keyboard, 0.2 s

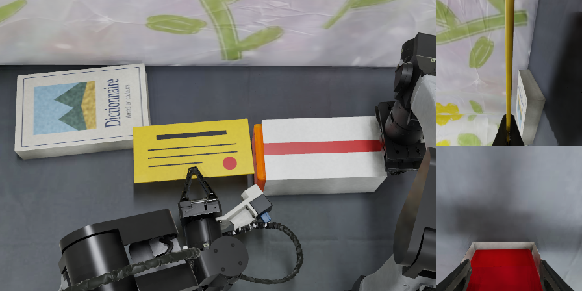R 299 881 359, 8 100 -1, 4 -1 -100, 75. L -40 860 307, -17 6 98, -1 100 -6, 3. Camera 954, 0 92 39, 100 0 0

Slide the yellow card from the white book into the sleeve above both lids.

L> d5 f2 x3
